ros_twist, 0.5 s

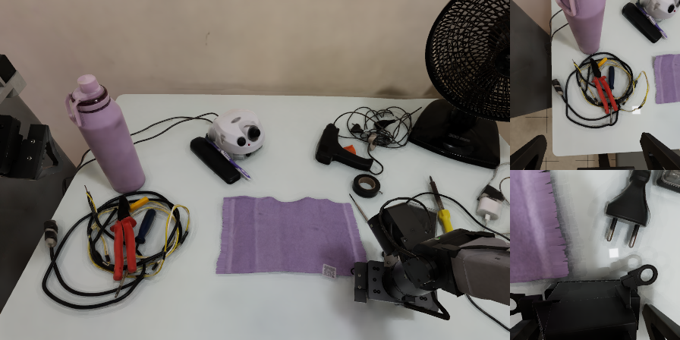R 243 -220 17, 23 -3 -97, -11 -99 1, 92. L 272 352 318, 48 -1 -87, 0 -100 1, 92. Camera -20 18 637, 68 3 -74, 5 -100 0

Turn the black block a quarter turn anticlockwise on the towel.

right_twist: {linear: {x: 0.001, y: 0.000, z: -0.001}, angular: {x: -0.01, y: -0.01, z: -0.01}}
right_gripper: {position: 0.024}
left_twist: {linear: {x: 0.000, y: 0.000, z: 0.000}, angular: {x: 0.00, y: 0.00, z: 0.00}}
left_gripper: {position: 0.092}
